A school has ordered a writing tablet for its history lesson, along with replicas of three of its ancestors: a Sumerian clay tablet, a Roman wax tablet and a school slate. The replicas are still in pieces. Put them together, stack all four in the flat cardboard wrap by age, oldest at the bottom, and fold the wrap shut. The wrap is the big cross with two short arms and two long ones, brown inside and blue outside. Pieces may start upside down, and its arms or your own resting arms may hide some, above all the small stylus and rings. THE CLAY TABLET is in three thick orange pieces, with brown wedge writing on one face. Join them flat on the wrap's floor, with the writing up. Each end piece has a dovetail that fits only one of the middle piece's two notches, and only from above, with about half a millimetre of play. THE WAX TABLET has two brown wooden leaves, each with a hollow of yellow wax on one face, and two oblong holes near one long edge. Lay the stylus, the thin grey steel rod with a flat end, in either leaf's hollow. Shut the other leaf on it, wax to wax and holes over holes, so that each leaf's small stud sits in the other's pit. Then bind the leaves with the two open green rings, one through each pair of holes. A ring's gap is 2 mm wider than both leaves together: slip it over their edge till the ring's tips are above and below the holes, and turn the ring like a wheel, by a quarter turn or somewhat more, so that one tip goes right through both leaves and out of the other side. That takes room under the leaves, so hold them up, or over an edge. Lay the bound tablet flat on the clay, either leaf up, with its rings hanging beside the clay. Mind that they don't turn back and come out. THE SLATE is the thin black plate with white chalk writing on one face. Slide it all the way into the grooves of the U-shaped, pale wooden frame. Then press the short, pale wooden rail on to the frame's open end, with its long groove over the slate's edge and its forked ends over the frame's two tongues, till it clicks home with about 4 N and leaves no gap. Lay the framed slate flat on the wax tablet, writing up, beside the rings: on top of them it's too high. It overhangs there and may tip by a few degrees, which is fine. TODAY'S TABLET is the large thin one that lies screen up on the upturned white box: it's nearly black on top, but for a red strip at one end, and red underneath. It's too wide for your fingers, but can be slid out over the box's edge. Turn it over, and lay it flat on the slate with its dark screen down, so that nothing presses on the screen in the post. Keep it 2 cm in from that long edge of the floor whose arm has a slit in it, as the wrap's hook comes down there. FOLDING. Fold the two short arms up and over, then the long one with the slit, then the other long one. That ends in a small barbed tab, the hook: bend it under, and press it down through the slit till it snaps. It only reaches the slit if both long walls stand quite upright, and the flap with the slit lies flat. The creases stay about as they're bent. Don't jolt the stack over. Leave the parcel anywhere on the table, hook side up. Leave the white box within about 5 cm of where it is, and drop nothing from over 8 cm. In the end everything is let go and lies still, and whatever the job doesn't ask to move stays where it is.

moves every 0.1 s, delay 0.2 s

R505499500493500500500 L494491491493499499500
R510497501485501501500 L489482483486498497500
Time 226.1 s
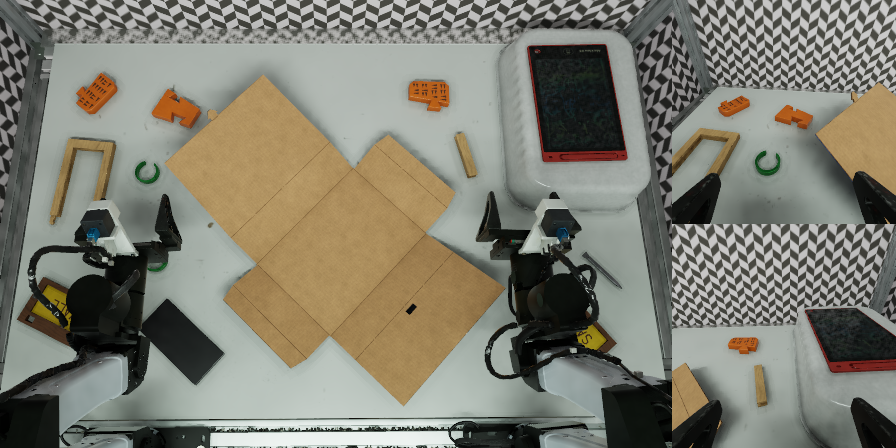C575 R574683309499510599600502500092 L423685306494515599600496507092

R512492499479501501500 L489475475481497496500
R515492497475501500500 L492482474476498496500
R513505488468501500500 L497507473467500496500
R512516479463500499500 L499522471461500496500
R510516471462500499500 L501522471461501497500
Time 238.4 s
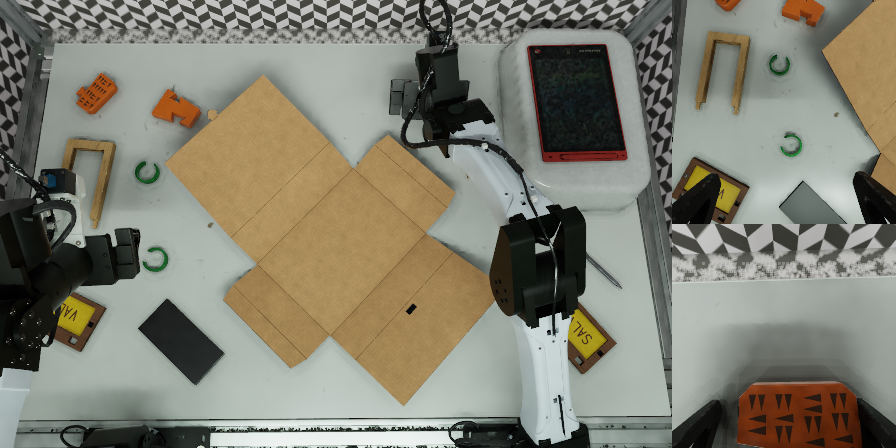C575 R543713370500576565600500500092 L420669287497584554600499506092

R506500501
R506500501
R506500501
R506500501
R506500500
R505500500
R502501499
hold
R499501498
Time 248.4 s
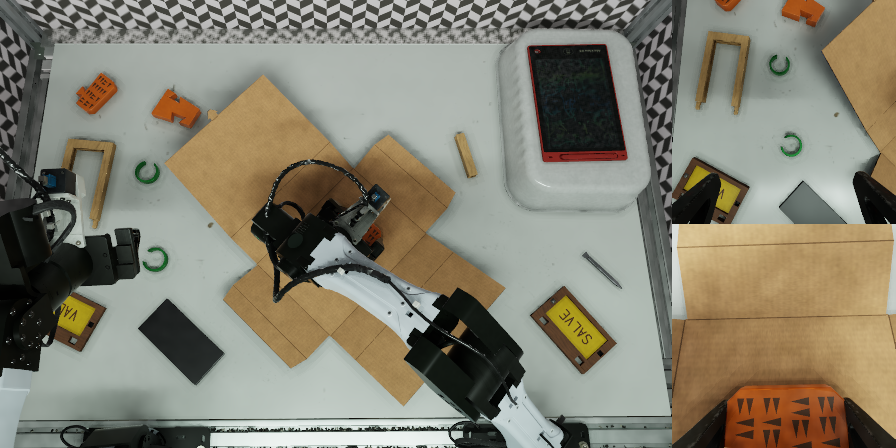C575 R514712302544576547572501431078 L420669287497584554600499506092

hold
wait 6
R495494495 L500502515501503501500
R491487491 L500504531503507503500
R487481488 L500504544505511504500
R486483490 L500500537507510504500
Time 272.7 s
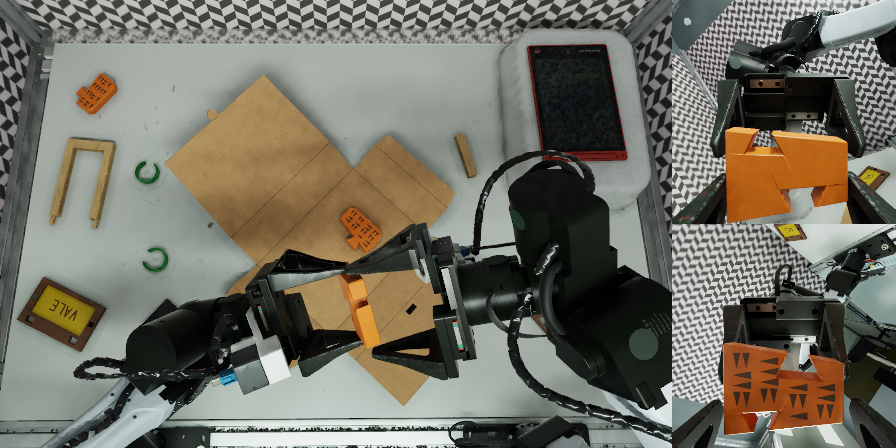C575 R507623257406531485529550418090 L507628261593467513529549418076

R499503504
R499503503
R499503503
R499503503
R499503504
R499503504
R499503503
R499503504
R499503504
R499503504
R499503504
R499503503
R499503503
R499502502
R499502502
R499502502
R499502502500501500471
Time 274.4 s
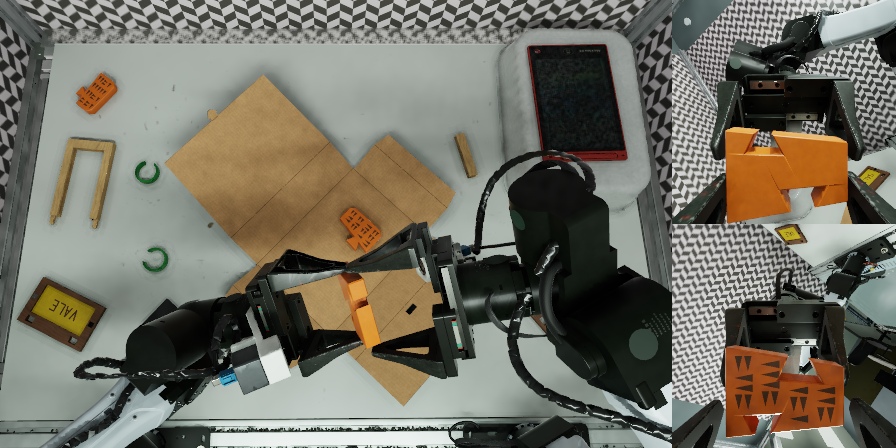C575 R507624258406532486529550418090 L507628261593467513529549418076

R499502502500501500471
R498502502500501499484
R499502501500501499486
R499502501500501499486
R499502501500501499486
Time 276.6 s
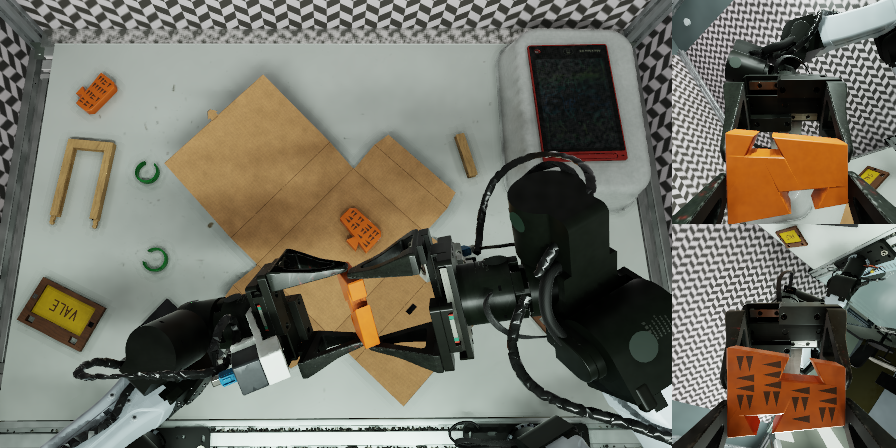C575 R506624258407534487529549418076 L507628261593467513529549418091

R501499501
R501498501
R501498500 L491504498
R501498501 L484507497
R501498501 L479509496
R501498501 L484505493
R501498500 L487502491501503500500
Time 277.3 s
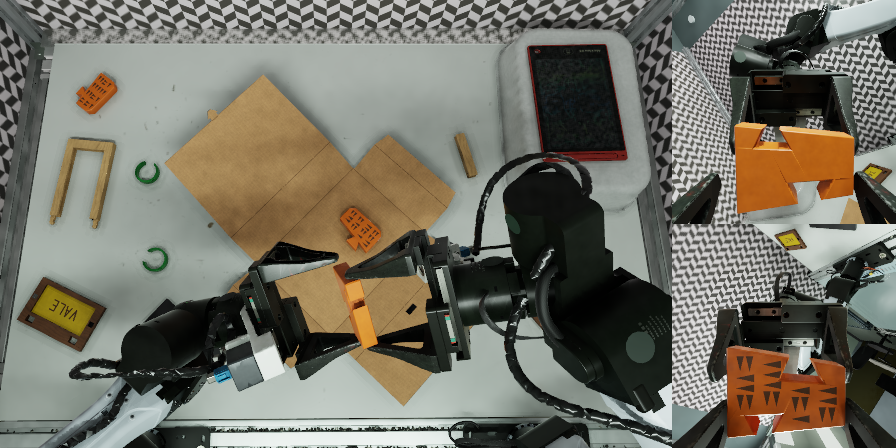C575 R506625258407534487529549418076 L504630262593467516531549418091

R501498500 L489503490501504500500
R501498500 L488504491500503501500
R501498500 L489505492500503501500
R501498499 L490505492500503501500
R500498499 L491506493500504501500
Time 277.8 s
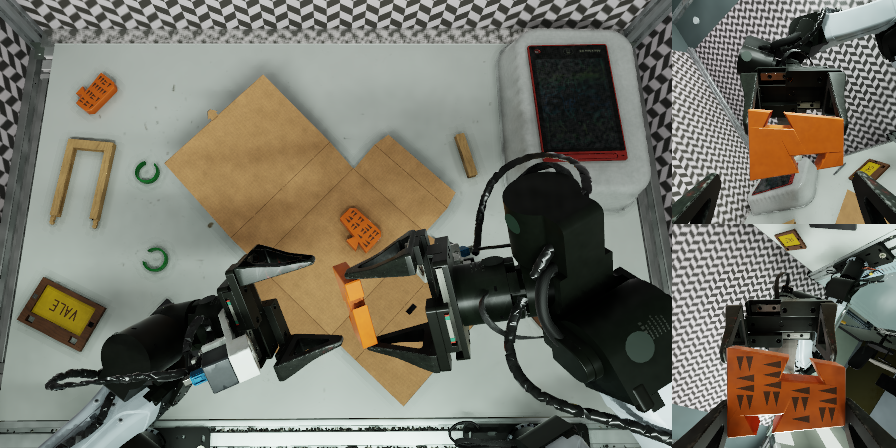C575 R506625258407534487529549418076 L499630261593466515531549419091

R500498499 L491506494500504501500
R501498499 L493505493500504501500
R501498500 L496504493500503501500
R501498499 L498503493500503501500
R500498499 L499502494
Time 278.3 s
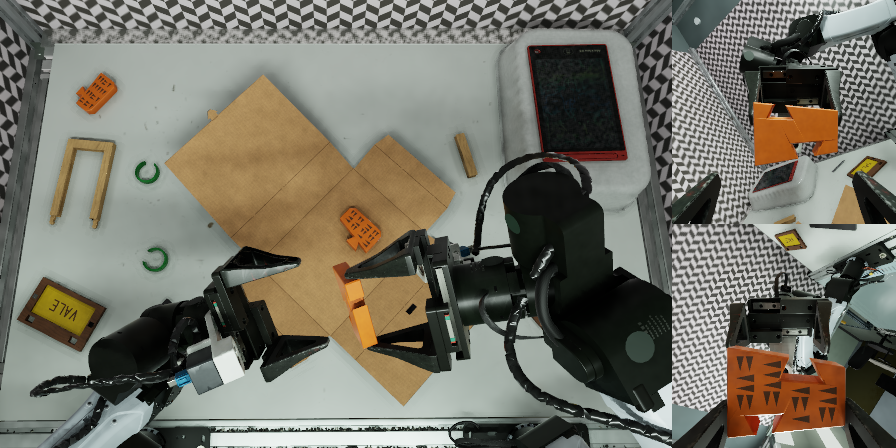C575 R506625258407534487529549418076 L496631261593467515531549419091

R500498499 L499503495
R501498499 L499503495
R501498500 L499503495
R501498499 L499503495
R500498499 L499503496
R500498499 L500503496
R501498499 L500503496
R501498500 L500502497
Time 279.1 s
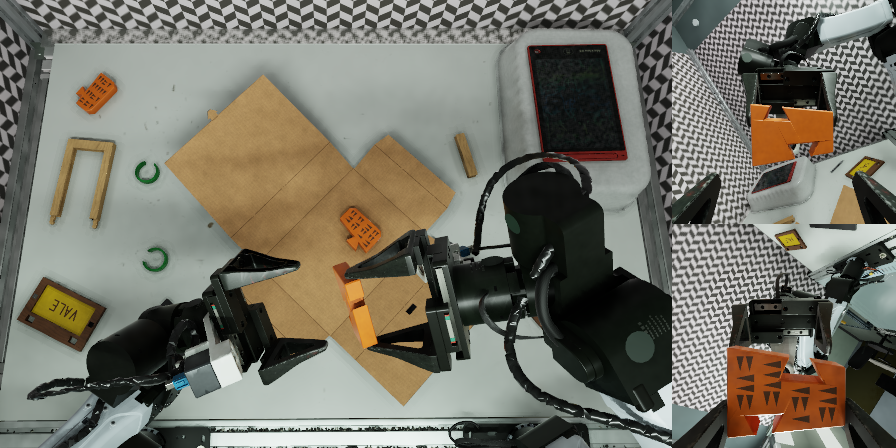C575 R506625258407534487529549418076 L496631260593467514530550418091

R501498499 L499502497
R500498499 L499502497
R500498499 L500502497
R501498499 L500502497
R501498499 L499502497
R501498499 L500502497
R501498499 L500502498
R501498499 L500502498
R500498499 L500502498
R496510508499501496490 L486501496496497500500
R491521517499503491490 L472500495491492500500
R490526522499505488490 L467499495490490500500
R489529522501505485490 L469502500486488500500
R491529521503505484490 L474513509480487502500
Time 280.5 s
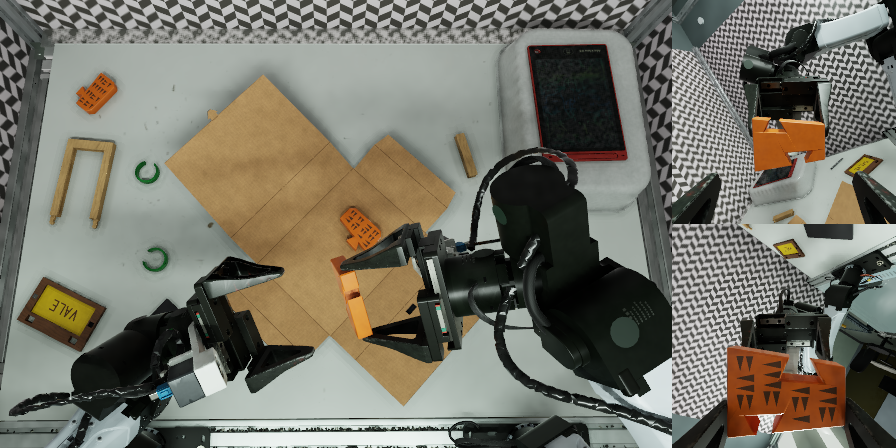C575 R504631262409540489530544416076 L488629256592465519535549420091

R494524518504504485490 L480521514478488503500
R495529519504504483490 L481522516476488503500
R496532519504504481490 L483523518475487504500
R497527515504504484490 L486524519476489504500
R498531515504503482490 L487524520476488505500
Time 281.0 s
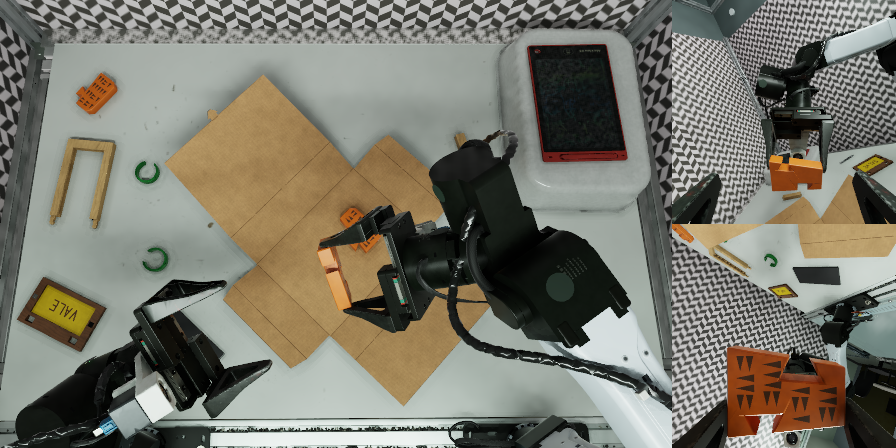C575 R500643270419558494534539415076 L478628256587468537548537420091

R500534516504503480490 L486522521475488505500
R500526514504502484490 L489514516480490504500
R502531514504502482490 L487510516481489504500
R504534514505502479490 L486512517479488505500
R503524511504501483490 L488509514483490504500
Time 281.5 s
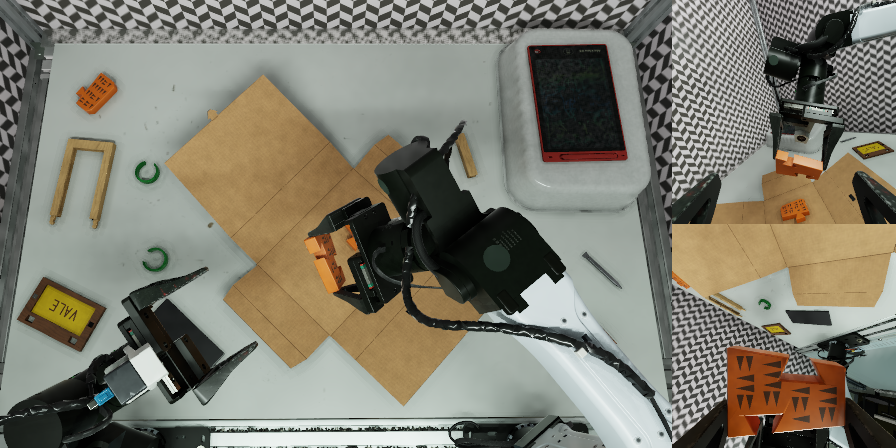C575 R497656276433574499539534414076 L474635260582483554557520420091

R504528511505500481490 L487509514482489505500
R507530512505500479490 L485512515480488506500
R508534513506499476490 L481513518478486507500
R509538513506498473490 L479516520477485508500
R512538512507498472490 L478522521476484508500
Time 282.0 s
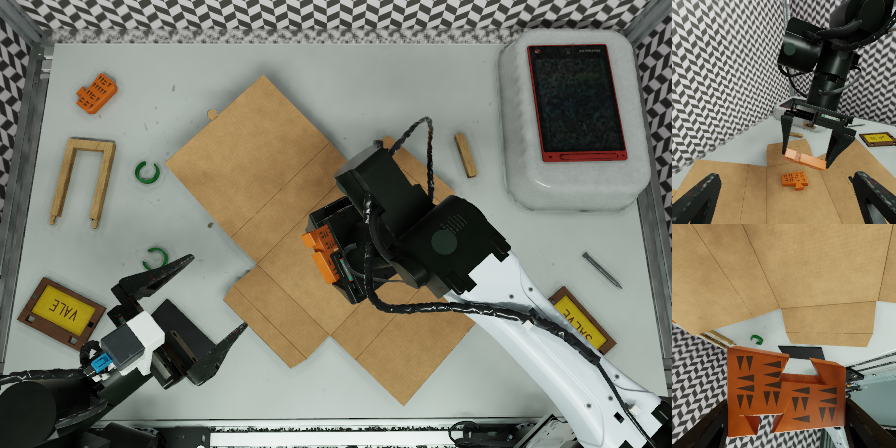C575 R496668280452587504546529416076 L468637266574501567567506426091

R514536511508497472490 L477524520476484509500
R516532511509497472490 L475523519477484509500
R517530511509496471490 L473522519478484509500
R517527511509495471490 L471522518478483509500
R518526511509494471490 L470522517479483509500
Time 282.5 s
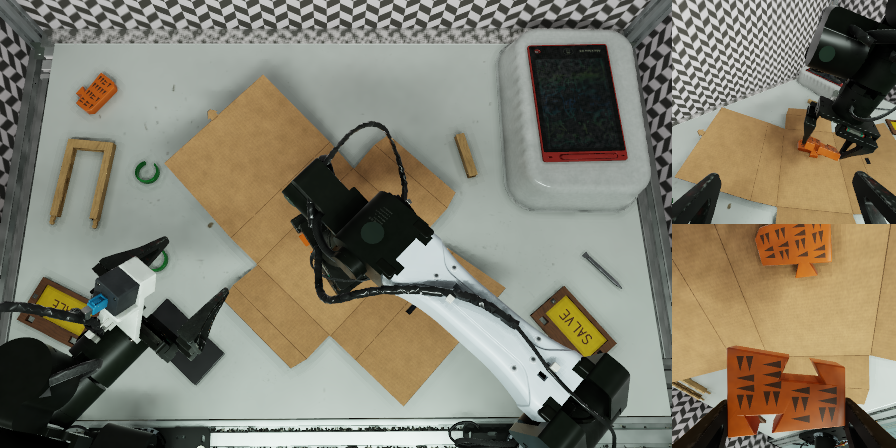C575 R496684284479597511556521420076 L459644274557528577581494442091

R520524510509494471490 L468521516480483509500
R521521509509493470490 L466521515480483508500
R520519509509493470490 L464521514481482508500
R519517509510492470490 L463521513481482508500
R519524507509493473490 L461521512482482508500
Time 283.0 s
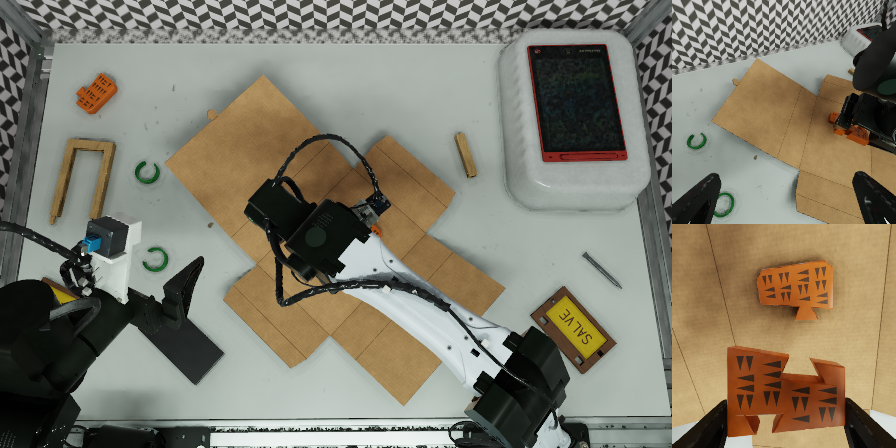C575 R498695288507597522567512427076 L447654281536555576593490464091

R519531506507494477490 L459522511482482508500
R518523505505496483490 L460519508484483507500
R517514504503497487490 L465516506486485507500
R514504504502498491490 L470512504488487506500
R512500502502498492490 L481505502493492504500
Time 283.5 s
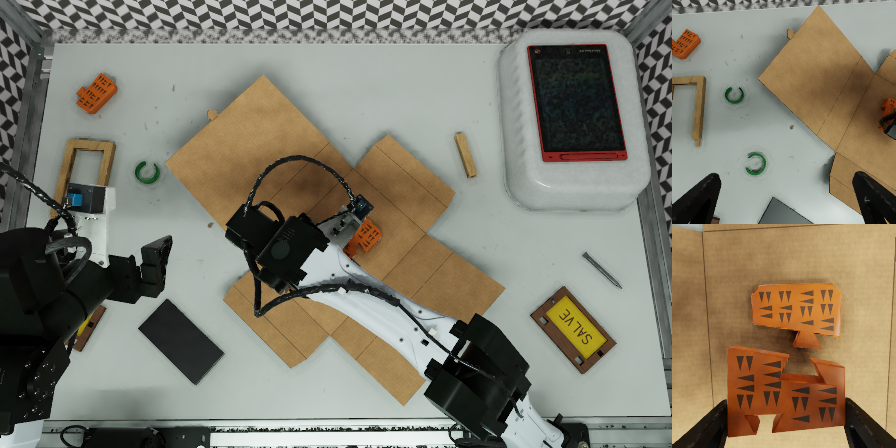C575 R500705290523593530573504432076 L432664286513574565599493488091

R512500500501499492490 L483503501494493503500
R513500500500499492490 L485503501495494503500
R513501499500499492490 L485503502495493503500
R513501499500499492490 L487503502496494502500
R513501499500499492490 L488501502497495502500
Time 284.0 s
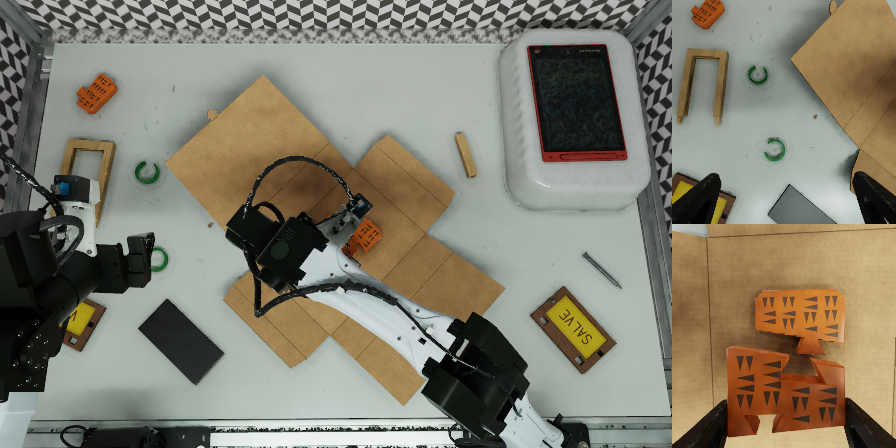C575 R500704290523592532573505432076 L426668286504581559600496498091

R512501499499499493490 L489499503497496502500
R512501498499499493490 L490499503497496502500
R512501498499499493490 L490499503497496502500
R512501498499499493490 L491499502497496501500
R512501498499499493490 L494498502498497501500
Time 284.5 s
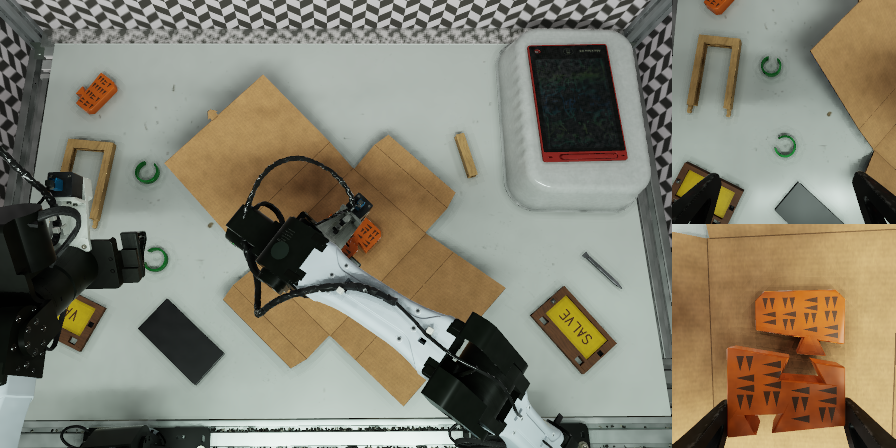C575 R500704291523592532573505432076 L422670286499583555600498504091

R512501498499499493490 L496496502
R512501498499499493490 L498496502
R511501498499499494490 L498495502
R508502498499499495490 L499495502
R506502499499500496490 L499495502
